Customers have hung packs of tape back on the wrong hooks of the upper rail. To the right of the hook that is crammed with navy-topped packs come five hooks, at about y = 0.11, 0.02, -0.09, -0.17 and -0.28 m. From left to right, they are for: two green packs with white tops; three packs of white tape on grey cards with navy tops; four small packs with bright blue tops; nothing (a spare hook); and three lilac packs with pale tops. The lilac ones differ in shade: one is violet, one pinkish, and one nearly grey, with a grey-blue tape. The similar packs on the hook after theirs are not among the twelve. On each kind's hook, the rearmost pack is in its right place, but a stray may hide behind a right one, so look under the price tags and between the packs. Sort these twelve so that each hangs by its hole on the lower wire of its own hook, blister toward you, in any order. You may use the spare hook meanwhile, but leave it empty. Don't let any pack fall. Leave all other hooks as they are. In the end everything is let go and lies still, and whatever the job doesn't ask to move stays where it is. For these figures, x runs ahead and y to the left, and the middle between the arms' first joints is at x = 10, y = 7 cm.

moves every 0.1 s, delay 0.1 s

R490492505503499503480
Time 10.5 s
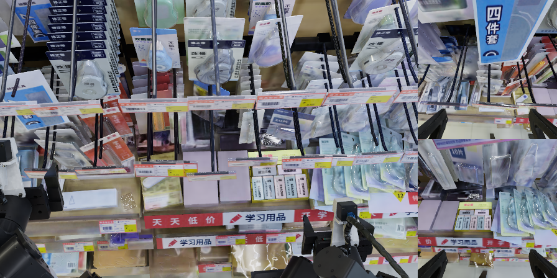C569 R556749304492553584600502508093 L418702312492556582600502509093

R481484510507499506480
R470469519513498509489
R462458527518496510500
R461448532523494509500
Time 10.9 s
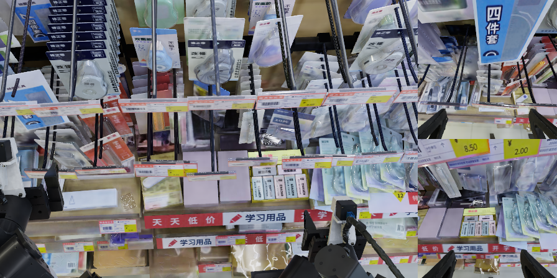C569 R553744306491547588600507507074 L418702312492556582600502509093

R464442533526494508500
R471438530528495506500
R478435527529497504500
R486435522530500502500
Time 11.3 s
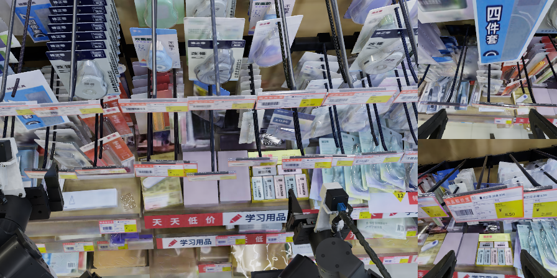C569 R543730314484526595598513513074 L418702312492556582600502509093

R494436519530503500500
R500437515530505498500
R502437511530505497500
R497440506528501494500
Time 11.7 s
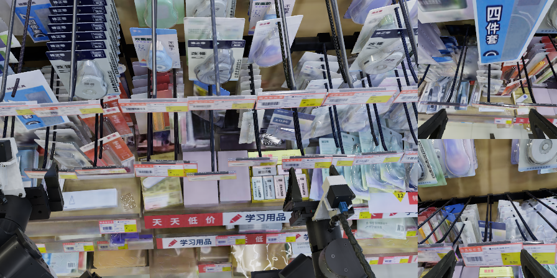C569 R543714319491500600599511509074 L418702312492556582600502509093

R493443503527498493500
R493453500523498493500
R495463499519499493500
R494476499513498495500
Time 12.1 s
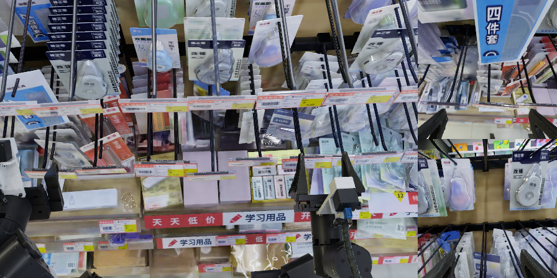C569 R544700320495478597600505506074 L418702312492556582600502509093

R494485499508498497500
R495493501504498498500
R496497502502499498500
R498499503
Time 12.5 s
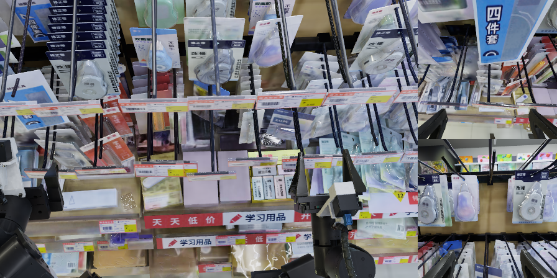C569 R543695319493470595600502508074 L418702312492556582600502509093

R497500503
R498500503
R498500503
R498501503
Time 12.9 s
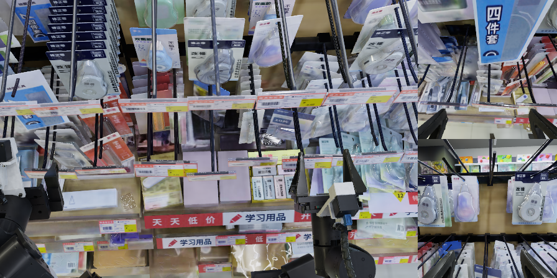C569 R543695319493469595600501508074 L418702312492556582600502509093

R497501503
R498501503
R499501503
R500501503
R499501503
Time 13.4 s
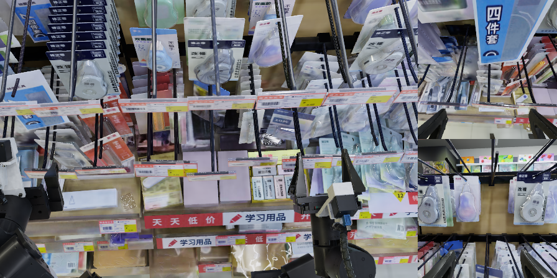C569 R543695319492469595600501509074 L418702312492556582600502509093

R499501503
R499501503
R496494513502502501494
R493487523505503503494
R486484534505503503500
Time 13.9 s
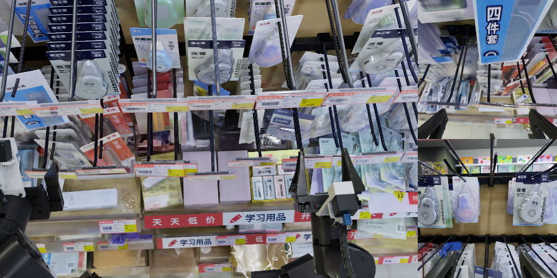C569 R542694320492468595600502509070 L418702312492556582600502509093

R483484538505503502500
R482481535506501503500
R490481521507501503500
R490479519507501503500
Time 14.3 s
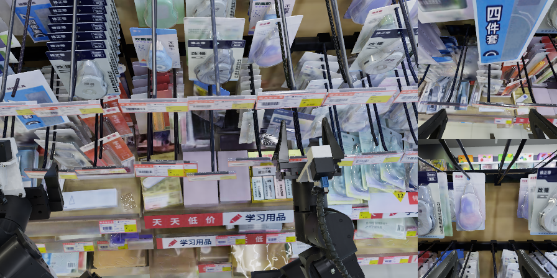C569 R535693334493470595600501508069 L418702312492556582600502509093

R489475520508501504500
R485473527507500503500
R488478521506500503500
R489481520505499502500
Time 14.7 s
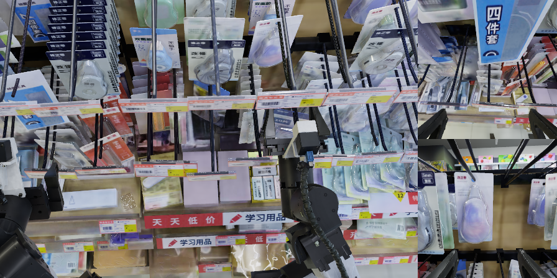C569 R529690344493469595600502508069 L418702312492556582600502509093

R491481518506499503500
R490480519506498503500
R490481516506498503500
R494486515504498502500
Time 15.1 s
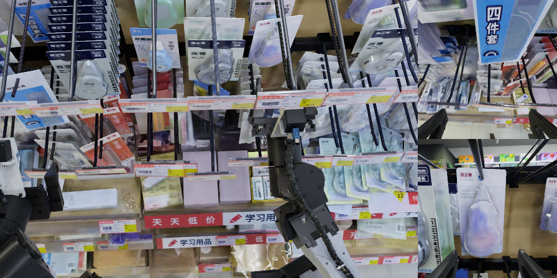C569 R524689353493470595600501508069 L418702312492556582600502509093

R498487511504498502500
R501486508504498502500
R501483502505498503500
R499487501504498502500
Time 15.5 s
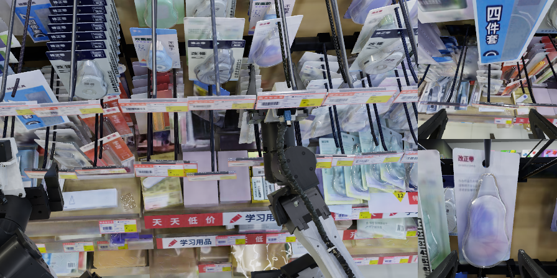C569 R523691358493472596600500508069 L418702312492556582600502509093

R499492500503498501500
R499496501502499501500
R500498501501499500500
R499499501
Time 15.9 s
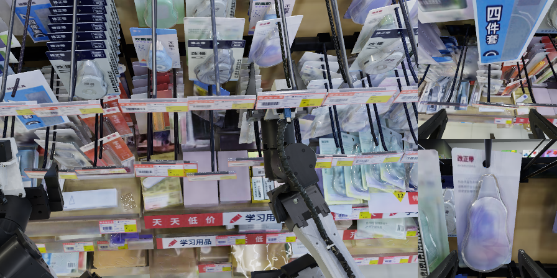C569 R523691359492472596600500508069 L418702312492556582600502509093

R500498501
R499498500
R499498500
R499497499
R499497499
R499497499
R499497499
R499497499
R500497499
R500498499
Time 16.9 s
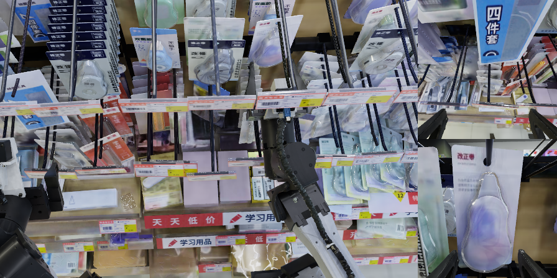C569 R523691359492472596600499509069 L418702312492556582600502509093

hold
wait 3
R500498503
R500497506
R500496508
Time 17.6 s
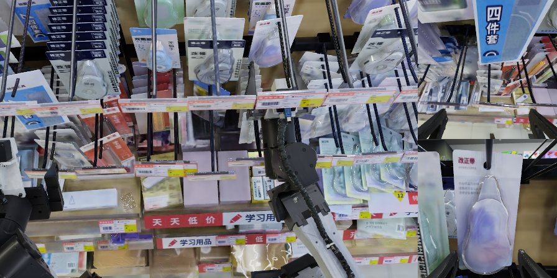C569 R523690360491471595600500509068 L418702312492556582600502509093

R500493507
R501489505
R501488503
R501491501502500501473
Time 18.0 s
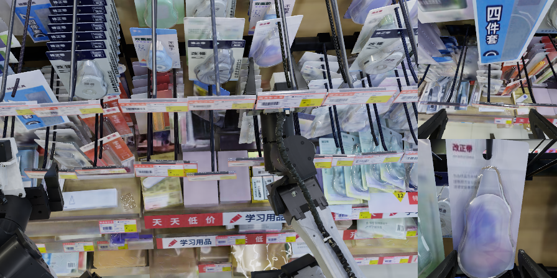C569 R523691362491472596600499509068 L418702312492556582600502509093

R500494500502500501473
R500493499502500501483
R500494499502500501483
R500494499501500501483
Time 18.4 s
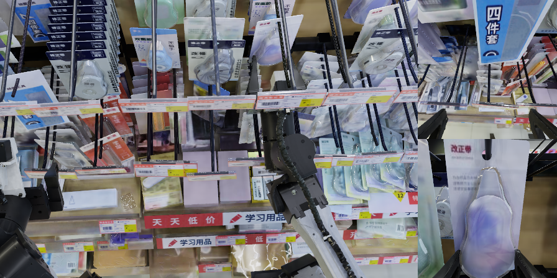C569 R523691363491472596600499509059 L418702312492556582600502509093

R500494499
R500494499
R500494499
R500494499
R500494499
R500495500
R501497500
R501497500
R501497499
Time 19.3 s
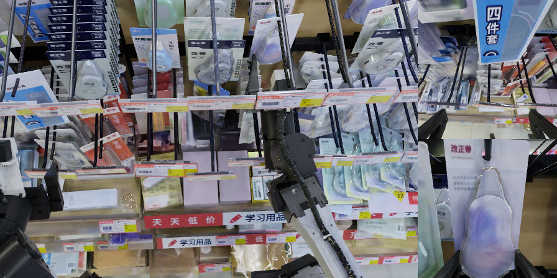C569 R523690363491472596600500509059 L418702312492556582600502509093

R501497499
R501497499
R501497499
R500497499
R500497499
R501497499
R501497499
R503507488498502498490
R504517477495504497490
R506518464495505496490
R507517457495505496490
R508515471496506496490
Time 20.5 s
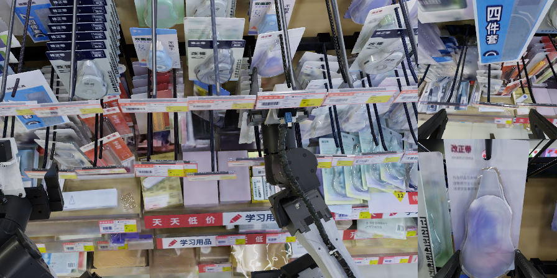C569 R523691355491472596600500509059 L418702312492556582600502509093

R508516474495506495490
R507516472495506495490
R507508467497505496490
R509503466498506496490
